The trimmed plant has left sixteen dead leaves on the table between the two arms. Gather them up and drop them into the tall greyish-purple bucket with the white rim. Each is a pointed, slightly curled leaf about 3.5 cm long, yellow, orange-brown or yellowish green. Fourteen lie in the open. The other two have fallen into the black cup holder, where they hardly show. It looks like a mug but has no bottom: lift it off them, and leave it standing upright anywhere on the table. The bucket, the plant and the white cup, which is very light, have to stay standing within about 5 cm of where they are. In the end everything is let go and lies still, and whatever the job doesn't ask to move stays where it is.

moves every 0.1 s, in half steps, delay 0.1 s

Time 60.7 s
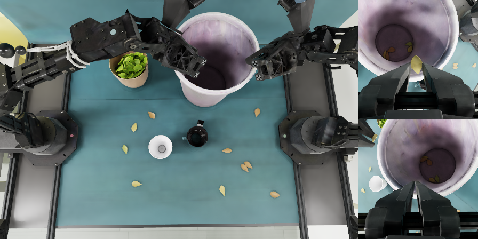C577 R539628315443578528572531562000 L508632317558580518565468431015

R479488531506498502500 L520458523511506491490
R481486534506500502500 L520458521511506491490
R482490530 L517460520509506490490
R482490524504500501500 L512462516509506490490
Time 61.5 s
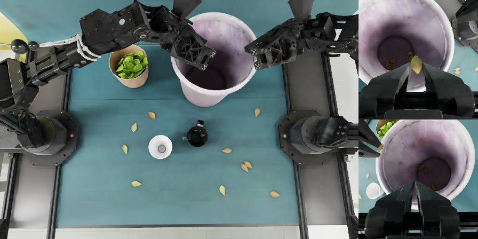C577 R538625321442575531572529563000 L514628321560577520561472426015

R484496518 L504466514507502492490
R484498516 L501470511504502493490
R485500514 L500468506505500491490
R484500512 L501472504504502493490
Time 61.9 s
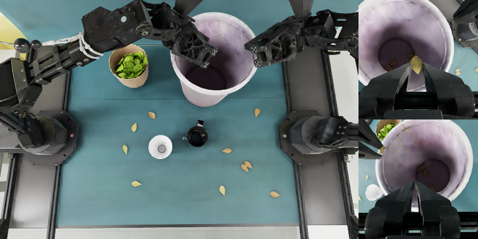C577 R537624322442575532572528564000 L515628322561577520560472425015

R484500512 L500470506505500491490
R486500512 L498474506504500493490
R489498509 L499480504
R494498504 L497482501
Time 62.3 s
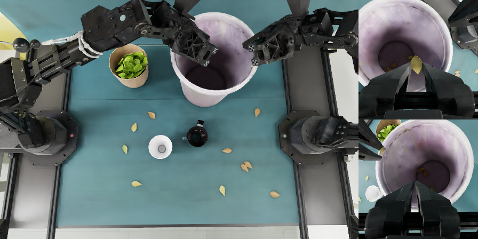C577 R536624323442575532572528564000 L515626323562575521559472425014

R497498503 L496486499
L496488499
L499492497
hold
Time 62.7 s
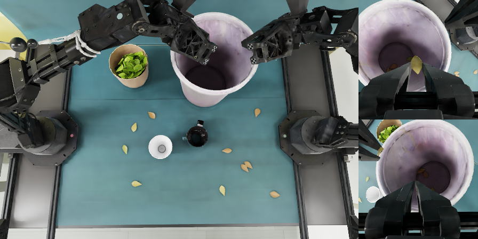C577 R536624324442575532572528564000 L515624323563575522559472424014

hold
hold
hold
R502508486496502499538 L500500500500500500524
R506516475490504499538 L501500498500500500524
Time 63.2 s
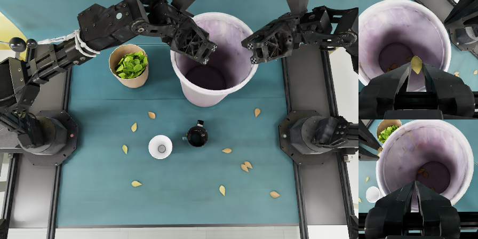C577 R536624324442575532572528563009 L515624323563574522559472424019

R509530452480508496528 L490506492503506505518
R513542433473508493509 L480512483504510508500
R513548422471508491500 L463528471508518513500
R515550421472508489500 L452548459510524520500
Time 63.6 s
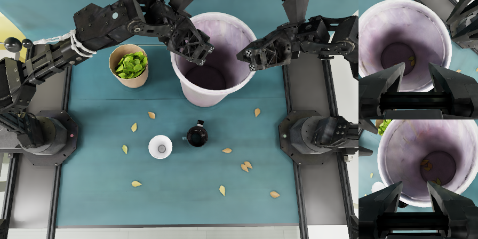C577 R536629315445580525577535554037 L511624322562575521556477420037

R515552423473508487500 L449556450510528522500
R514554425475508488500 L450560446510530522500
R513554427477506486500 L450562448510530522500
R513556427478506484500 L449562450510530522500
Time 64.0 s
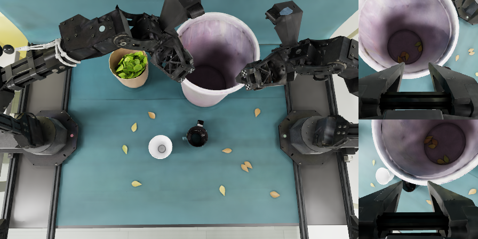C577 R537637303452586515582538544037 L502631315557581517543489410037

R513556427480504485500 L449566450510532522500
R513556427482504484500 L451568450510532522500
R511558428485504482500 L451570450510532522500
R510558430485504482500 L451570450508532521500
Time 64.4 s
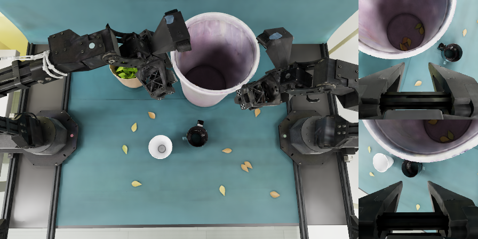C577 R538644291458590507586537536037 L493640308551585514525500403037

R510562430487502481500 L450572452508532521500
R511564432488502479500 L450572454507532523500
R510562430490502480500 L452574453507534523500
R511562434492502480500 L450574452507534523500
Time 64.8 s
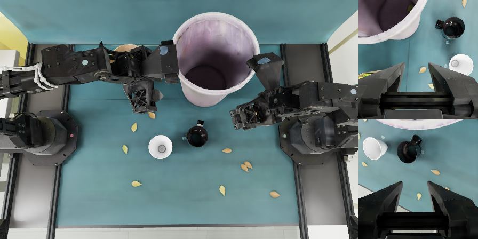C577 R538653280466594500590532531037 L485648301544589510505509400037

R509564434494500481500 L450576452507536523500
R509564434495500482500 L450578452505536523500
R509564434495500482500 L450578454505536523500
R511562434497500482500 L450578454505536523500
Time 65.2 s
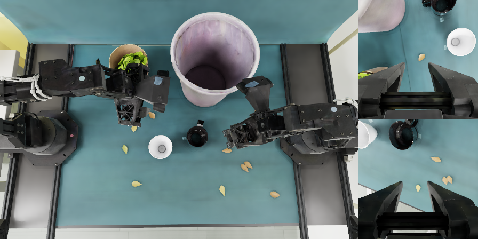C577 R538662269475597497592525528037 L477657294536593506481514403037

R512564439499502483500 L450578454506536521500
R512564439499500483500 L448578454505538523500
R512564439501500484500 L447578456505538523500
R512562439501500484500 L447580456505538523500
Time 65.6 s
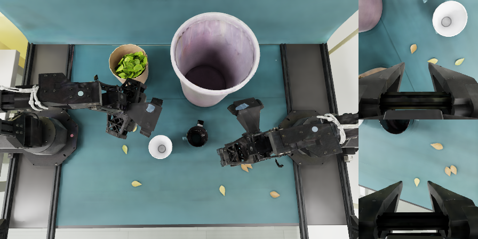C577 R538671258482598495595519527037 L469667287529596503458516411037

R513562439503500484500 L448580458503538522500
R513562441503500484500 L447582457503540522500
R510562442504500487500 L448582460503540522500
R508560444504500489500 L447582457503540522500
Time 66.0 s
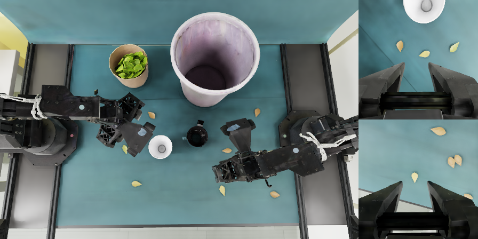C577 R538682248490599496596510526037 L462677281521598501436515425037

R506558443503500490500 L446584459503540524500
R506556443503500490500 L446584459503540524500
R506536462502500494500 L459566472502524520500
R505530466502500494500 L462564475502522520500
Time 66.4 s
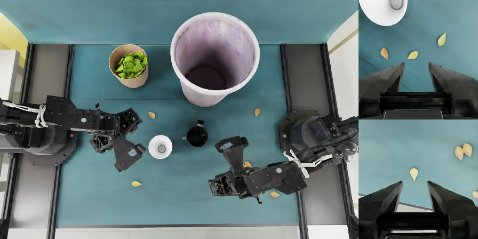C577 R538691239495600498596505526037 L457686275515599500420512442037

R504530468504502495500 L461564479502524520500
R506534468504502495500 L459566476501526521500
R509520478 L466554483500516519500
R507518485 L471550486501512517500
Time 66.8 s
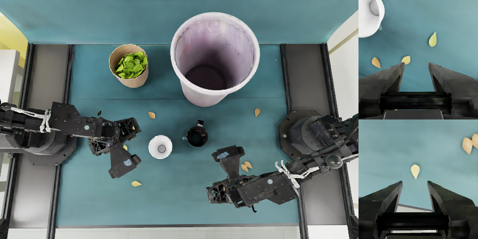C577 R538697234498600499597502525037 L454692273510599500412509453037

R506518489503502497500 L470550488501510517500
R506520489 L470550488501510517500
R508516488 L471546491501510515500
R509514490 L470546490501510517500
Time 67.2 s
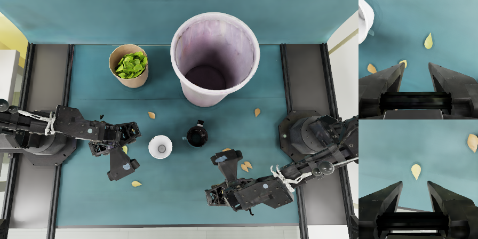C577 R537700232499600499597501524037 L453695272508600500409507459037

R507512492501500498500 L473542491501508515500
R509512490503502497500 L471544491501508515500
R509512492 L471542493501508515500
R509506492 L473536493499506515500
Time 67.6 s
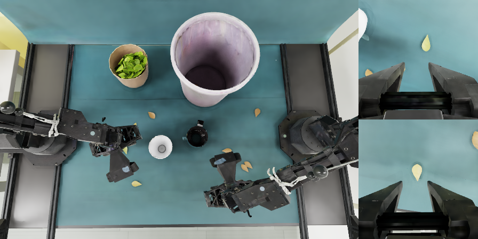C577 R537703231500600500597500523037 L452698271506600500407505464037

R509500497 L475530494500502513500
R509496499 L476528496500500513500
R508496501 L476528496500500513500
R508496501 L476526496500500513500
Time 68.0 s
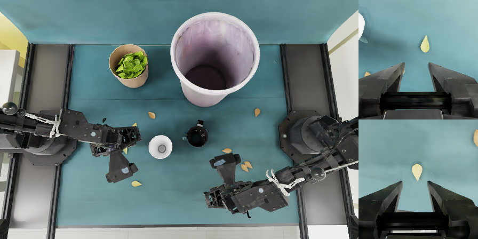C577 R537703231500600500597500523037 L452699271506600500407505465037

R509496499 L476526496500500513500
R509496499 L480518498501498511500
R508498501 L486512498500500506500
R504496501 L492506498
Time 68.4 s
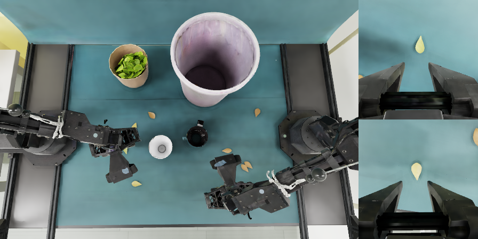C577 R537703230500600501597500523037 L449702270501600500406501465037

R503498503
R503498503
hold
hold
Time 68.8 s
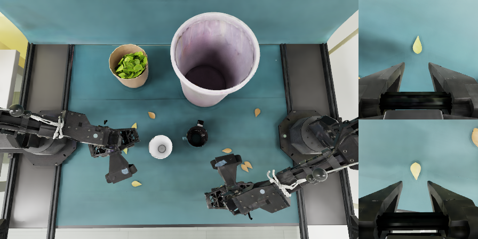C577 R538703231500600501597500523037 L449702270500600500406500465037

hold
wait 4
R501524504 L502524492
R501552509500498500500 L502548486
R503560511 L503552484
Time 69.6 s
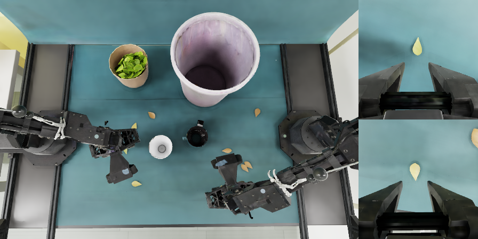C577 R538705231499600500597501523037 L449706269500600500406500465037

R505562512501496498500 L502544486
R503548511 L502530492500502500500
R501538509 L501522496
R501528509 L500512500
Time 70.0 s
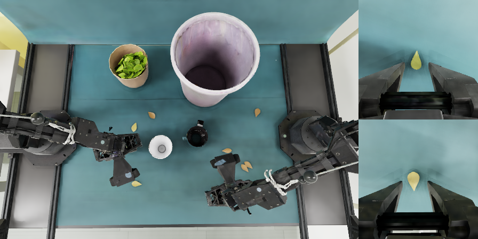C577 R539712231498600500597502525037 L449712267500600500406500465037

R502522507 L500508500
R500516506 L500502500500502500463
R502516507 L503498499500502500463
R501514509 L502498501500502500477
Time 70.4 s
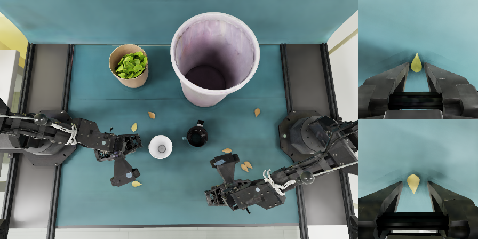C577 R538713231498600500597502525037 L449713267500600500406500465014

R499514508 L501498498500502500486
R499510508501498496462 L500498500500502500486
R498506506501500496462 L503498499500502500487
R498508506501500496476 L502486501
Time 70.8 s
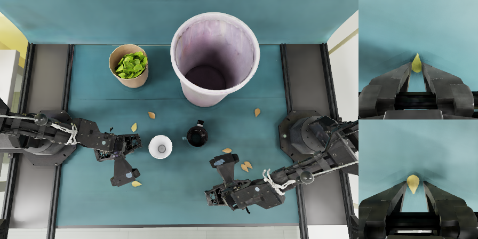C577 R539713232499600500597501526017 L449713267500600500406500465013

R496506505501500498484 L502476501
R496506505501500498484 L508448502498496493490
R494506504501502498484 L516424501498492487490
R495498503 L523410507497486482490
